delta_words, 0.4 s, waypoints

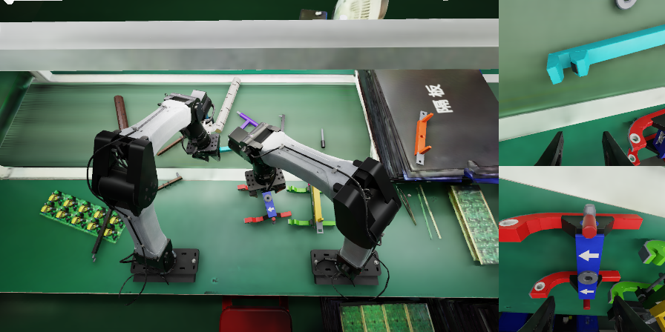R 40 678 194, 8 97 -21, 98 -4 21, 58. L -137 711 323, 21 96 -17, 97 -22 -4, 39. Camera 773, -1 92 38, 100 2 0

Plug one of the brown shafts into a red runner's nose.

R right 6 down 5 near 3 tipnear 2 tipright 1 open 1 L left 57 up 2 away 36 tipaway 19 cw 19 tipright 2 open 1
